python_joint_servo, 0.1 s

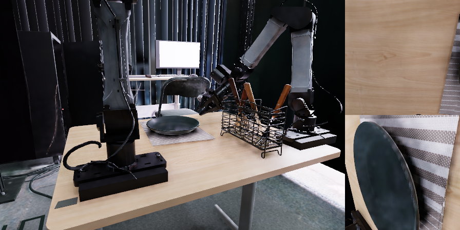R joints 25 96 42 -1 -42 45, 277 -60 69, 11 79 -61, -6 -60 -79, 24. L joints -7 80 69 -70 -1 -7, 267 282 167, 17 0 -99, 0 -100 0, 25. Camera -423 365 249, 89 -38 -24, -39 -92 0
right.servo_j([0.428, 1.681, 0.731, -0.011, -0.733, 0.781])
right.gripper.move(0.024)
left.servo_j([-0.125, 1.396, 1.209, -1.213, -0.018, -0.120])
left.gripper.move(0.025)

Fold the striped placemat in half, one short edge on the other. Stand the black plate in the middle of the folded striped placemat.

right.servo_j([0.404, 1.597, 0.774, -0.213, -0.767, 0.739])
left.gripper.move(0.026)
